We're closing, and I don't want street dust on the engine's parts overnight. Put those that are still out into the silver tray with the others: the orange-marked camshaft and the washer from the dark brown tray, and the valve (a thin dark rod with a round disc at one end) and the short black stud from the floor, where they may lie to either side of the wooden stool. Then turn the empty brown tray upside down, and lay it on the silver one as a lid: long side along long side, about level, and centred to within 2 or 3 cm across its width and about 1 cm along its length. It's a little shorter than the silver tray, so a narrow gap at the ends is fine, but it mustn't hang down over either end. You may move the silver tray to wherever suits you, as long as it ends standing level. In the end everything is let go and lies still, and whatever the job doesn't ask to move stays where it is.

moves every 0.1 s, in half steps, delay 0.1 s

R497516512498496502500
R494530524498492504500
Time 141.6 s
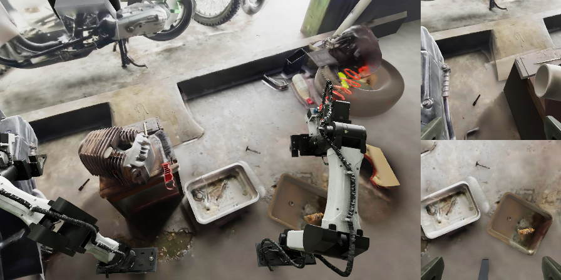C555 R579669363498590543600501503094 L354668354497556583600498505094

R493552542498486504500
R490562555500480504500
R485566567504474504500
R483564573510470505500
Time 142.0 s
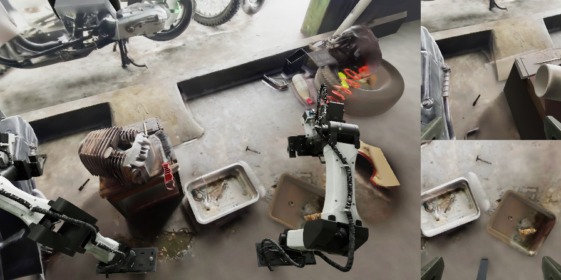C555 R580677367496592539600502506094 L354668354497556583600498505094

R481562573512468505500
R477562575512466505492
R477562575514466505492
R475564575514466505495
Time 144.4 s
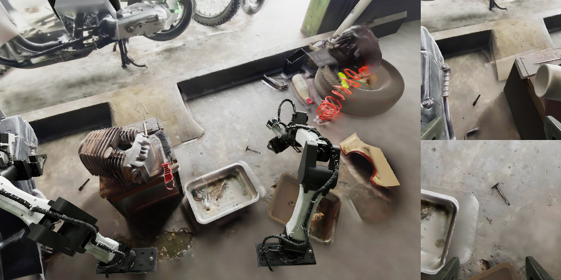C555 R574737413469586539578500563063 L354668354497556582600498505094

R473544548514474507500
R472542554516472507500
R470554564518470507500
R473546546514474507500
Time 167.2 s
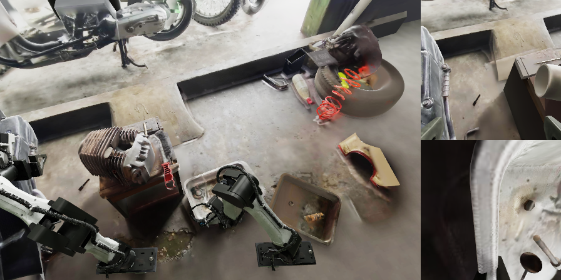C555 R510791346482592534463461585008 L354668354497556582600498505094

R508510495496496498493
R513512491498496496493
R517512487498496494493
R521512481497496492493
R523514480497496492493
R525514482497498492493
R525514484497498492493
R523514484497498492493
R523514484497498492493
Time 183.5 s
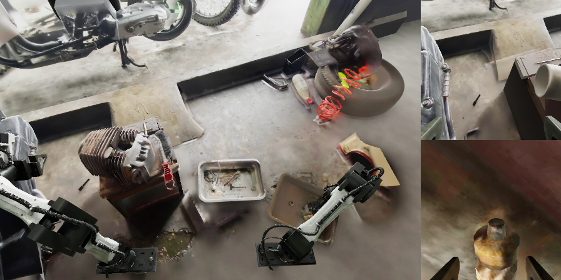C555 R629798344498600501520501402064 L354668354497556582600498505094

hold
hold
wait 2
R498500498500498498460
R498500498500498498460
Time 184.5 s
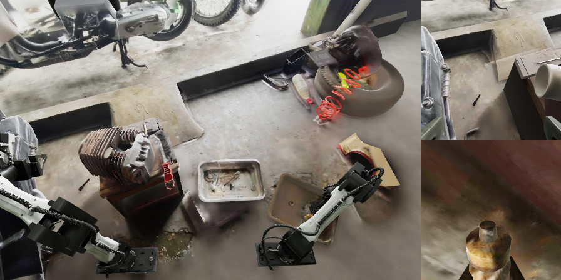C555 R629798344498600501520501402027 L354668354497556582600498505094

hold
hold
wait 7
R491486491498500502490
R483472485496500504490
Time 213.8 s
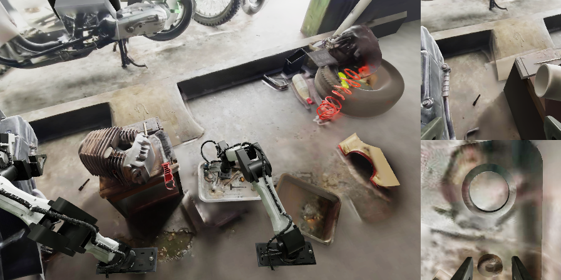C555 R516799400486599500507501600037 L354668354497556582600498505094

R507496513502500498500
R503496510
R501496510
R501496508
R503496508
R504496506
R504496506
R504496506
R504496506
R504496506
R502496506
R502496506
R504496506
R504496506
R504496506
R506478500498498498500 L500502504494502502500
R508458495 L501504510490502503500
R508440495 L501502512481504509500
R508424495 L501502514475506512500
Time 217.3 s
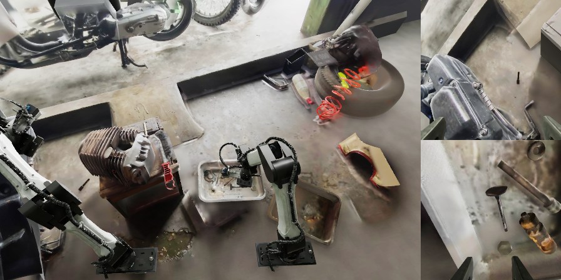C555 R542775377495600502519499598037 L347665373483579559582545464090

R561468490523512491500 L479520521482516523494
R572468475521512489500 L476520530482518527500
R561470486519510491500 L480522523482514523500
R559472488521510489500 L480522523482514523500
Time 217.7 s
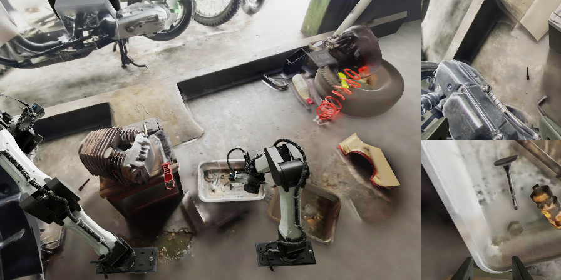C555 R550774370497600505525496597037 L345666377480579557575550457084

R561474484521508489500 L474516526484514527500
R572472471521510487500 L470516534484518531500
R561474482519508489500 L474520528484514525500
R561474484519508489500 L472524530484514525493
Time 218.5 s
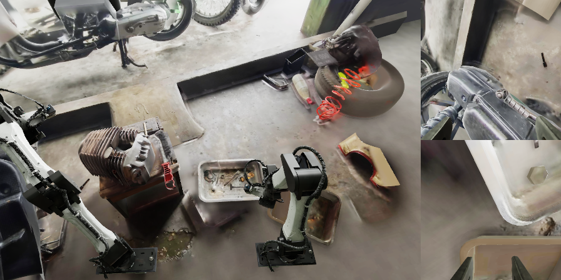C555 R567773355503599511536489593037 L341671385473581552555557440078

R562480476519506485500 L466536530482510527494
R571482461519508485500 L468550528476510526500
R558482478517506485500 L472540524480506523500
R543490481515502487500 L475560514477502516492
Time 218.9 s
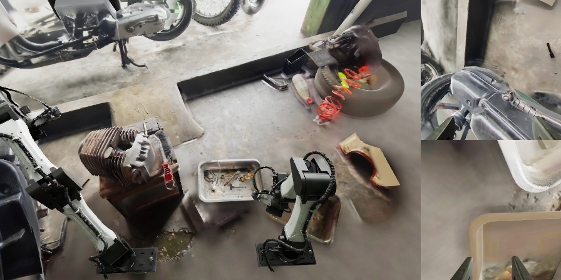C555 R576773345506599513542486589037 L339677390469583547545556431072

R537496480513500487500 L474574506473500512492
R539504458509502487500 L476592500467498508500
R534502468507502488500 L478572501473498508500
R525502482509500489500 L484584493472494502493
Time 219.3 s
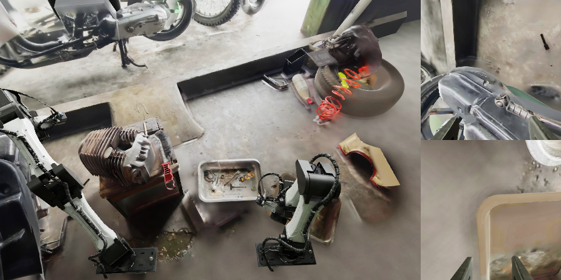C555 R579775338508599515544483588037 L338685390468587538544549425065

R518502493511500491500 L489594479470490498493
R517504489511500491500 L492604471466486496500
R517502489509502493500 L491582477472488498500
R514498501509500493500 L491572477476484498494
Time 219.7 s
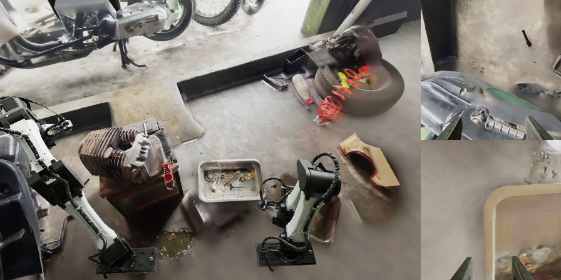C555 R580776336509598517544481588037 L339697387471592527547538420059

R511496511511498493500 L494584472474480494494
R507496511509498493500 L497604462471478490500
R506498502506498494500 L496590468474480492500
R506496500504498494500 L494592466474480492495
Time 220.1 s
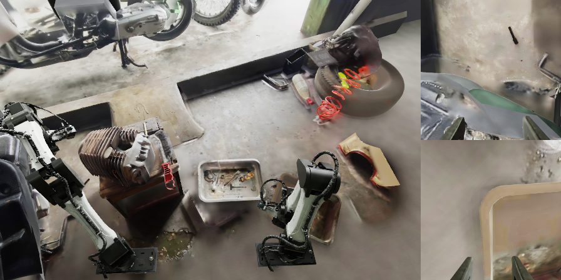C555 R581777337510597521544477587037 L340706383474595516554528420054

R506496498502500494500 L492592463474480494495
R506494498 L493604457472478492500
R506494496 L492590463474482494500
R506496494 L494592466476482494495
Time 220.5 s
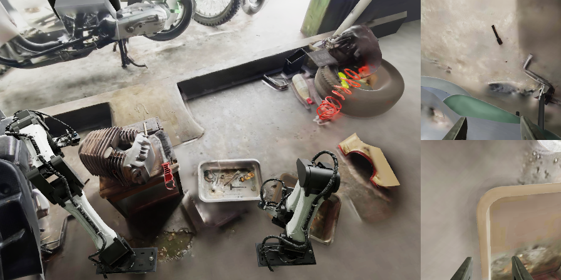C555 R581777338510597522544476586037 L341717379479598505560517422050

R506496494 L494594466476484496495
R507496492 L497606460472482494500
R507496492 L494594466476484496500
R507496492 L494596470476486496500
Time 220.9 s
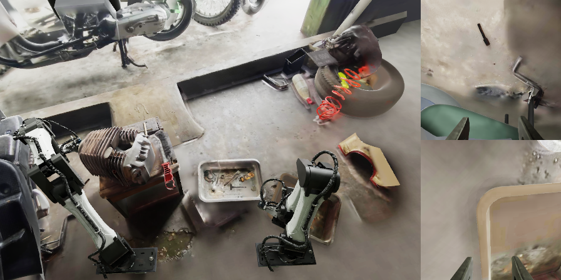C555 R581777338510597522544476587037 L342728376483599497564508424046

R507496492 L496598472478488499500
R507496492 L498606474478488499500
R506494496 L500592472480490499500
R506494498 L499594480482492501500
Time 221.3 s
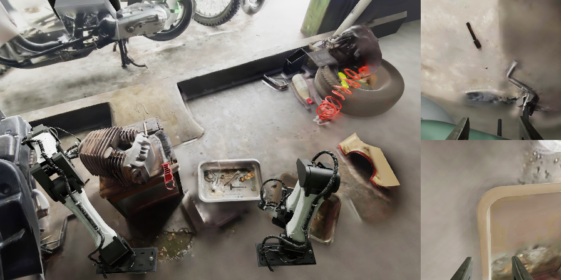C555 R581777337510597521544476587037 L342742375487599489568501427046

R506494502 L497596488484492503500
R506494504 L495606492486492505500
R506494506 L497594486486494503500
R504494506 L492592493489494507500
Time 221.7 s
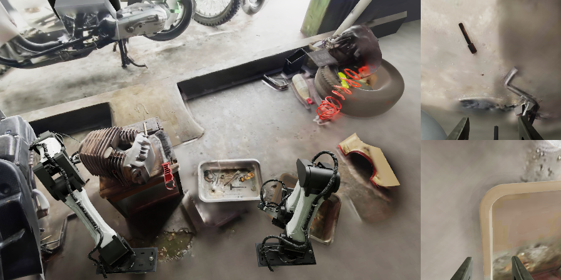C555 R581777337511597521544477587037 L341754375488598487570499429046

R504494506 L486590505495492512500
R504494506 L481594509497490514500
R504494506 L475596512499490516500
R503494508 L469584516503490518500
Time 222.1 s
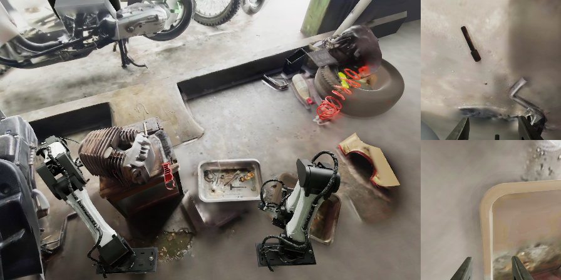C555 R581777337511597521544477587037 L339763377484598489572504430046

R503494508 L465568518505490518500
R502496506 L467552518505490518500
R502496506 L467542512503490516500
R502496504 L465536508503490514500
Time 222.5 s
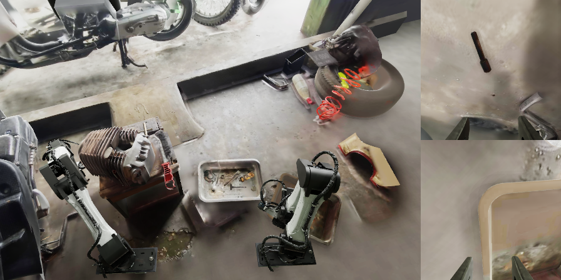C555 R581777337511597521544476587037 L335772381479598493574511433046

R502496504 L466530504503492512500
R502496506 L470528500501492512500
R502496506 L474528498499492510500
R502496506 L476526494497492510500
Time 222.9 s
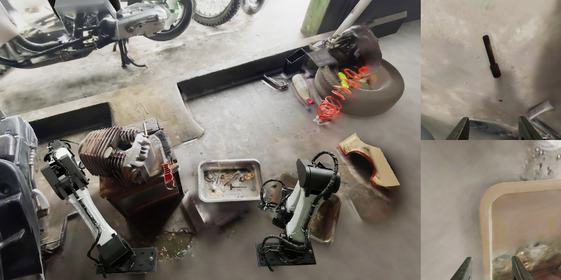C555 R581777337511597521544476587037 L334774383476597496574515434046

R502496506 L483528491498494506500
R502496506 L489530487496494504500
R502496506 L493530485494496504500
R502496506 L493530484494496502500
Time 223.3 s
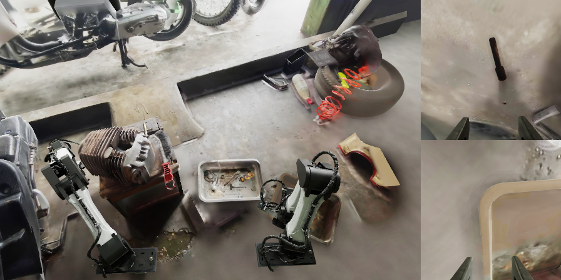C555 R581777337511597521544476587037 L333775384475597498574518435046

R502496506 L495528484494496502500
R502498504 L495526484494496502500
L495526482494496502500
L495526482492496501500
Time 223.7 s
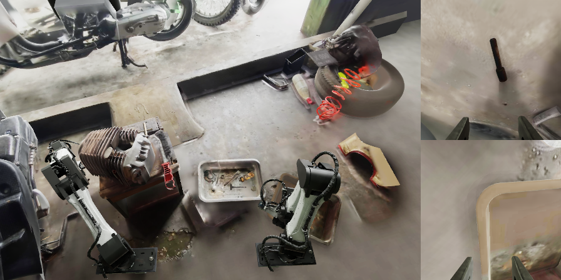C555 R581776338512597522544475586037 L332775385475597498574518435046

L495526480492494501500
L495526480492496501500
L495524480492496501500
L497524480492496501500
L497526480492496501500
L497526480492496501500
L497524480492496501500
L497526480492496501500
L490546475490492499500
L482566469488490497500
L478590462486488495500
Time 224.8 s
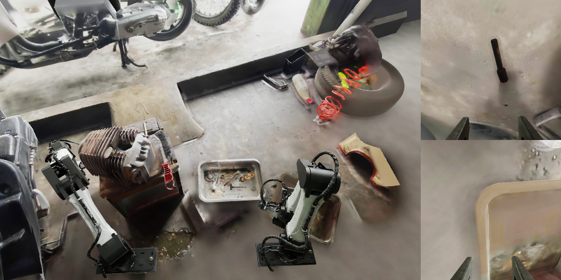C555 R582776338512597522543475586037 L332777385474597499574519435046

L481602453484488493500
L489586453484488493500
L499574458484492493500
L502564466486494493500
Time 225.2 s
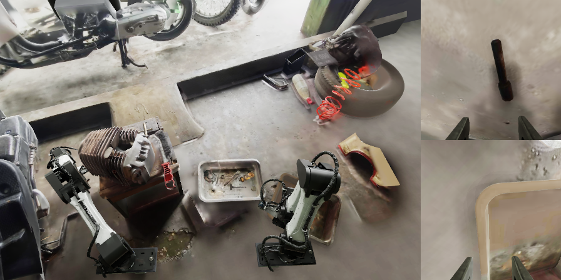C555 R582776338512597522543475586037 L328790383476597496576516438046

L502548472488496495500
L504550468488496495500
L504550464486496495500
L504544466488496495500
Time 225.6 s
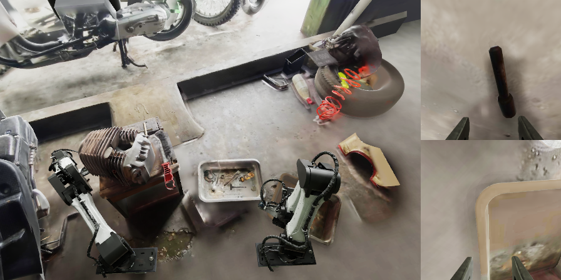C555 R582776338512597522543475586037 L327794383476597496577517438046

L504540466486496495500
L508536464486496495500
L508532466486498495500
L511528463486498495500
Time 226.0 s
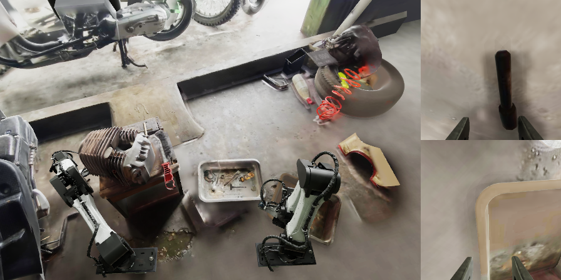C555 R582776338512597522543475586037 L326797383476597496577517438046

L512524469488498497500
L514520475488498497500
L515518481490500499500
L513512487492500499500
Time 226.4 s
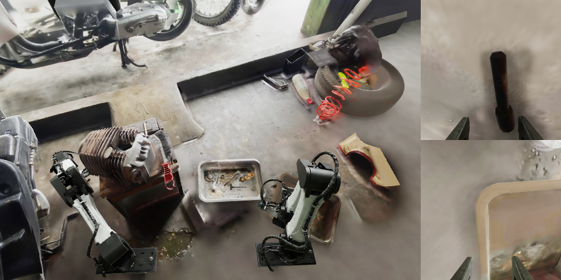C555 R582776338512597522543475586037 L326797383476597496577516438046

L513510491492500501500
L507504492494500502500
L507504492494500502500
L507504492494500502500
L507504492494500502500
L507504492494500502500
L507504492494500502500
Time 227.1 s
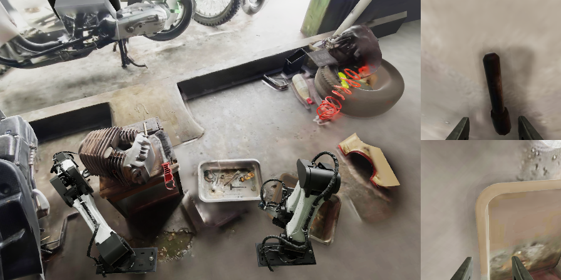C555 R582776338512597522543475586037 L327798382477597495577515438046

L504502494
L498500494
L497500492
L497500492
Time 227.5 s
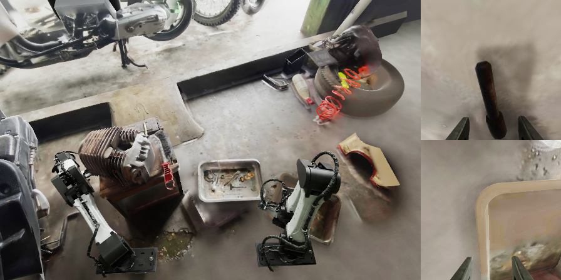C555 R582776338512597522543475586037 L328799383477597495576514437046

L497500492
L497500492
L497500492
L497500492
L497500492496498502460
L497500492496498502460
L498500494498498502474
L500502494498498500485
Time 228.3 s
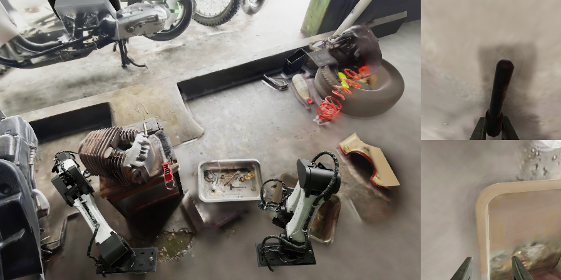C555 R582776338512597522543475586037 L328798382476597494576515437015

L500502494498498500485
L500500494498498500485
L500500494
L500500494
L500500496
L500500494
L500500496
L500500496
L500500496
L500500496
L500500496
L500500496
L500500496
L500500496
L500502496
L500486498
L500470500500498500490
L506452494498498498490
L515436491496498496490
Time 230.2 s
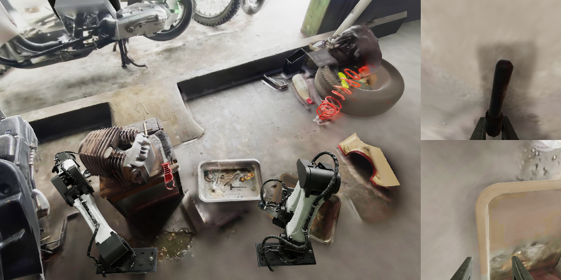C555 R582776338512597522543475586037 L329798381477597492577513437015

L512404499
L509376509
L511352517504498502490
L513340519508496503490
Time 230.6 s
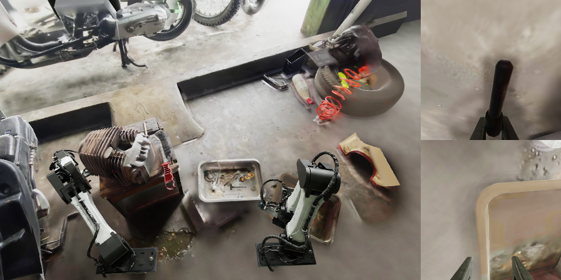C555 R582776338512597522543475586037 L331787380478597490577511438015

L519336513512492503490
L526336502512490499490
L528338494516486497490
L529338492522484497490
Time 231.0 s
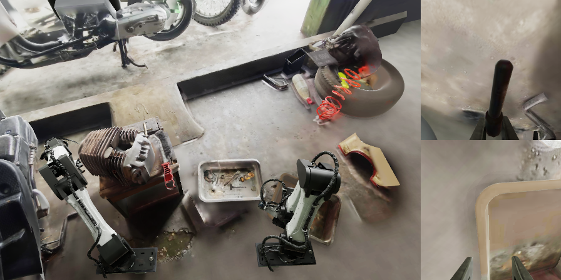C555 R582776338512597522543475586037 L333766381475597494579516441015

L529340480526482496490
L526342474530480494490
L530344474532480494490
L532346472533482492490
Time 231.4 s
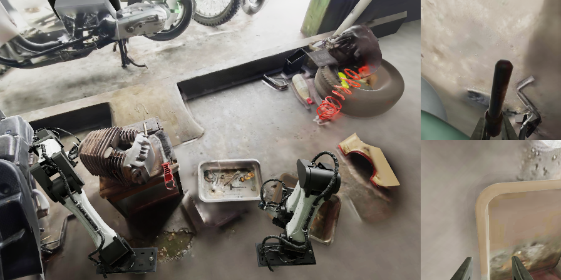C555 R582776338512597522543475586037 L337743379474596502582524449015

L538350466535486492490
L542352467535488492490
L549354463535490492490
L548354467536492494490
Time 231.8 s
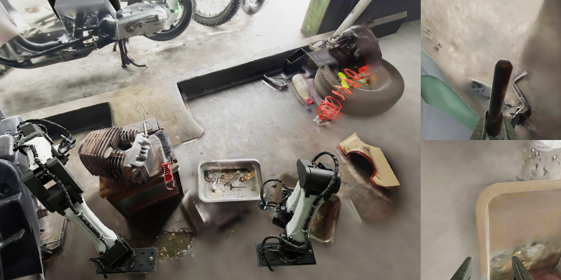C555 R582776338512597522543475586037 L341720374472595514586531459015

L553358463536496494490
L557360462534498494490
L561362464534502496490
L564362466534504498490
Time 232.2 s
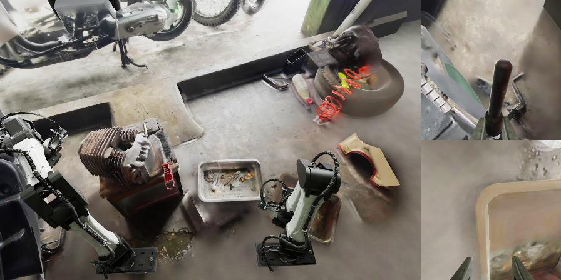C555 R582776338512597522543475586037 L347698368470591528586538466015

L574362469534508500490
L580362471534512502490
L588364476532516504490
L596364480532520508490
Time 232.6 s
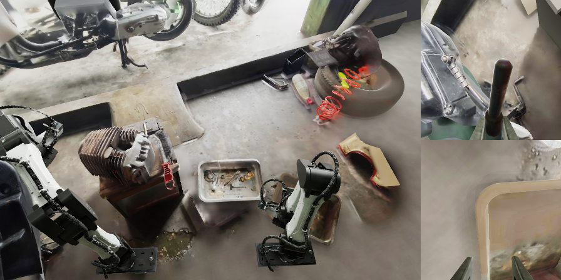C555 R582776338512597522543475586037 L357679362468586540584545470015

L605362485531522510490
L619362490529526512490
L627370492529528514490
L627382492527528514490
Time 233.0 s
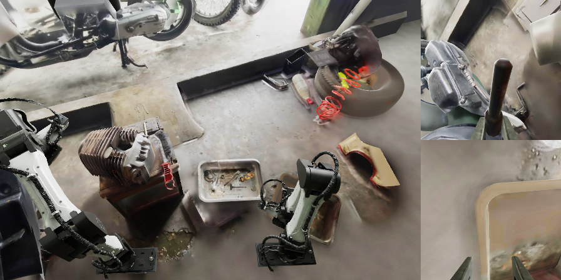C555 R582776338512597522543475586037 L372661359467579552578554468015

L601416493520522507490
L569440493514514505490
L538462495510506503490
L528472498510504501490
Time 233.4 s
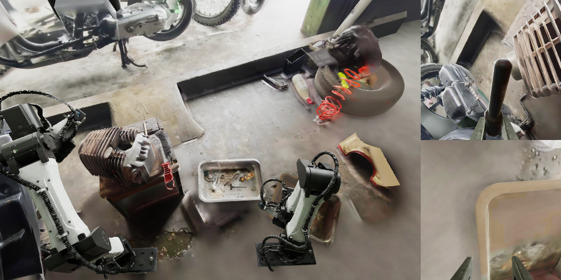C555 R582776338512597522543475586037 L388651359473574561571559461015

L524468498512504503490
L520464495512502503490
L520466497512504503490
L520468499512504503490
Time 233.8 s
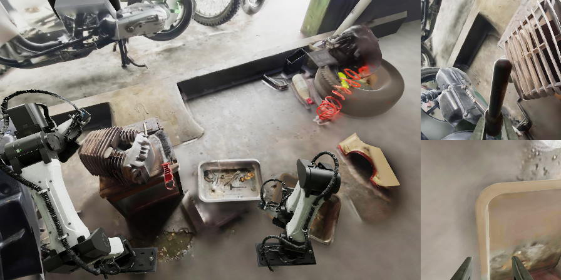C555 R582776338512597522543475586037 L391651359475575561571558459015

L520468503512504503490
L518468503514504503490
L512468501514502505490
L506466498514500505490
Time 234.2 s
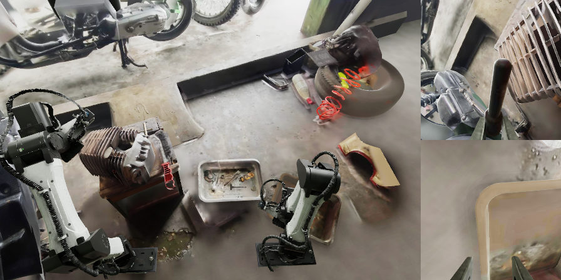C555 R582776338512597522543475586037 L393651360476575562570557457015

L504468498514500505490
L502470500512500503490
L502472500512500503490
L502472500512500503490
L502472500512500503490
L502472500512500503490
L502472500512500503490
L502472500512500503490
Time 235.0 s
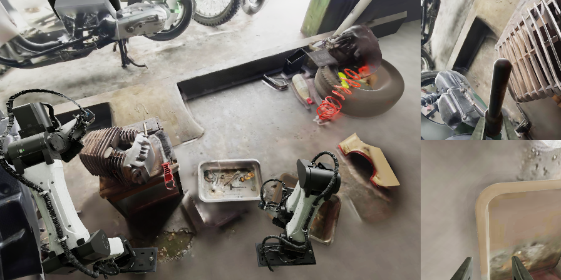C555 R582776338512597522543475586038 L394650359476575562570558457015

L500474502512500505490
L500478504510500503490
L498482506508500503490
L497486510506500502490
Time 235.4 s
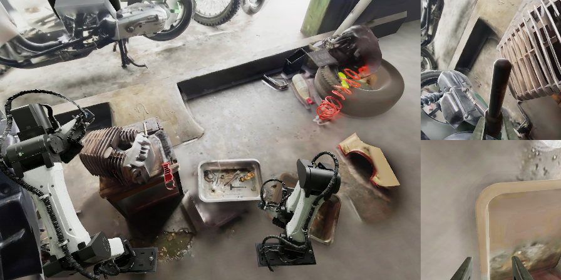C555 R582776338512597522543475586038 L394649358475573564569559459015

L497486510506500502490
L495486508506500502490
L497488510
L497488510
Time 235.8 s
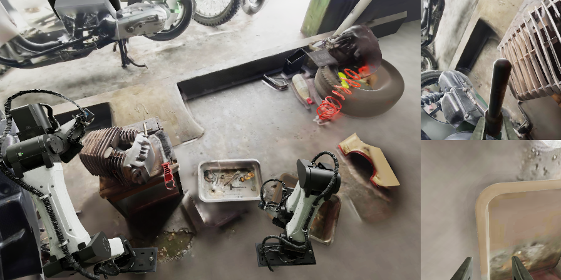C555 R582776338512597522543475586038 L394648358475573564569559459015

L497490510
L497490510
L497490510
L497490510
L497490510
L497490510
L497490510
L497490510
L507488509
L517488509506504502490
L544498507500510500490
L562510504496512500490
L578516497494514500490
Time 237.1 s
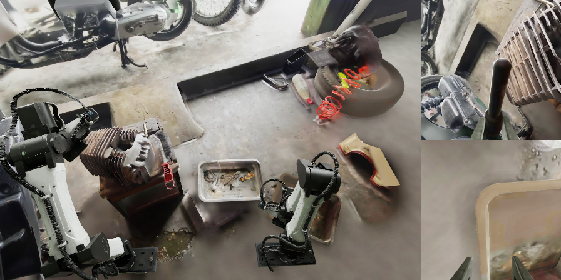C555 R582776338512597522543475586038 L401647360479572566567560456015

L583522489492512499490
L575530485488510499490
L573538483486508501490
L569546485484506503490
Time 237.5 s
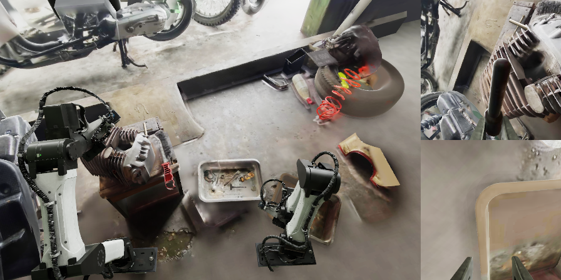C555 R582776338512597522543475586038 L415647360486572568561560449015

L571552483482506503490
L539540485486500503490
L537542490488498505490
L544546497490500505490
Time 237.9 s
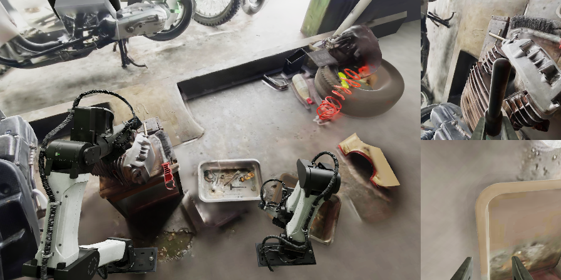C555 R582776338512597522543475586038 L427651359491575566557558442015

L564552502489506507490
L550542505492502505490
L544542509493500508490
L549550511493500510490
